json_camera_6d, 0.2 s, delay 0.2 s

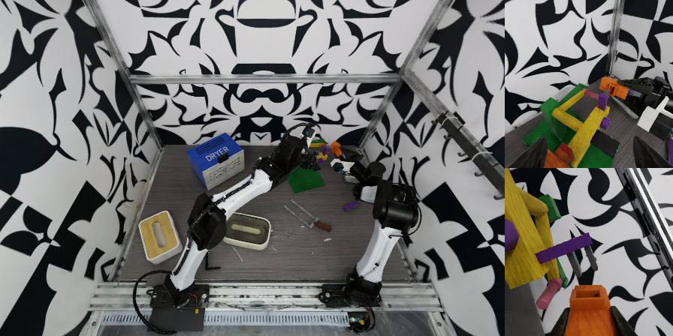R 393 -76 966, -50 -73 47, 33 -66 -68, 37. L 216 -76 828, 62 -40 68, 77 51 -40, 76. Camera 894, 0 -62 -78
{"right": {"position": [0.393, -0.076, 0.966], "rotation": [-0.803, 0.180, -0.568, 0.329, -0.661, -0.675], "gripper": 0.037}, "left": {"position": [0.216, -0.076, 0.828], "rotation": [0.187, -0.765, -0.616, 0.765, 0.507, -0.397], "gripper": 0.076}}

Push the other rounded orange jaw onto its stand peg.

{"right": {"position": [0.374, -0.075, 0.961], "rotation": [-0.801, 0.186, -0.568, 0.328, -0.658, -0.678], "gripper": 0.000}, "left": {"position": [0.217, -0.076, 0.828], "rotation": [0.187, -0.765, -0.616, 0.765, 0.507, -0.397], "gripper": 0.076}}
